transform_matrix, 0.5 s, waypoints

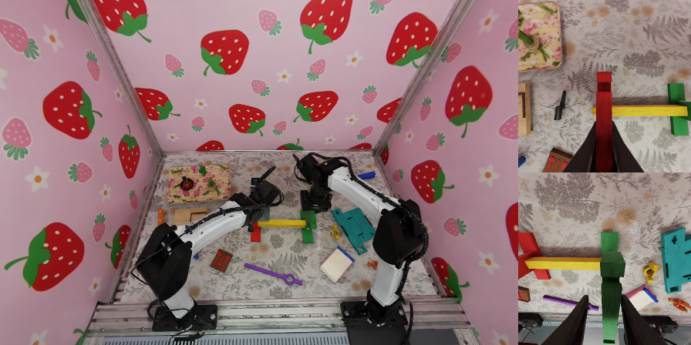R 319 -130 132, 0 4 -100, -5 -100 -4, 45. L 325 75 131, 51 -4 -86, -5 -100 1, 16. Camera -107 71 893, 63 -1 -78, -2 -100 0
right matrix: 0.999 -0.050 0.003 0.319 -0.050 -0.998 0.045 -0.130 0.001 -0.045 -0.999 0.132; gripper: 0.045
left matrix: 0.856 -0.054 0.515 0.325 -0.040 -0.998 -0.038 0.075 0.516 0.012 -0.856 0.131; gripper: 0.016

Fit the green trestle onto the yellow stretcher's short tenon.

right matrix: 0.999 -0.050 -0.005 0.319 -0.050 -0.999 0.017 -0.135 -0.006 -0.016 -1.000 0.130
left matrix: 0.856 -0.054 0.515 0.324 -0.040 -0.998 -0.039 0.074 0.516 0.013 -0.857 0.129; gripper: 0.000
